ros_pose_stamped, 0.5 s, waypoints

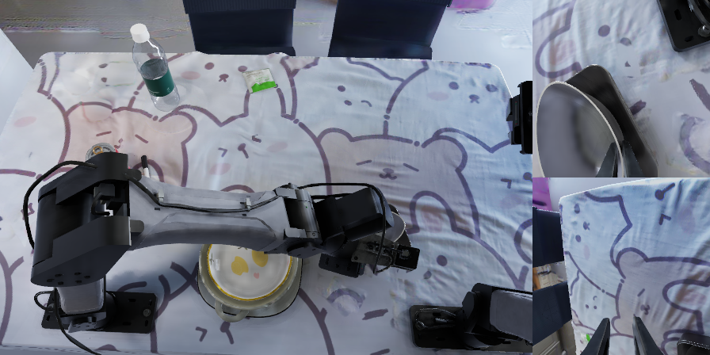R 287 -368 213, 45 -11 -89, -89 -6 -45, 23. L 116 -141 67, 11 -54 -83, -94 23 -27, 6. Camera -85 6 720, 46 4 -89, 5 -100 -2
right_pose: {position: {x: 0.2867, y: -0.3678, z: 0.2127}, orientation: {x: -0.697, y: 0.676, z: -0.205, w: 0.122}}
right_gripper: {position: 0.0233}
left_pose: {position: {x: 0.1160, y: -0.1410, z: 0.0666}, orientation: {x: 0.564, y: -0.774, z: 0.262, w: 0.120}}
left_gripper: {position: 0.0058}

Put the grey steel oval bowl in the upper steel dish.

right_pose: {position: {x: 0.2868, y: -0.3677, z: 0.2130}, orientation: {x: -0.697, y: 0.676, z: -0.205, w: 0.122}}
right_gripper: {position: 0.0236}
left_pose: {position: {x: 0.1146, y: -0.1498, z: 0.0606}, orientation: {x: 0.551, y: -0.775, z: 0.273, w: 0.146}}
left_gripper: {position: 0.0208}
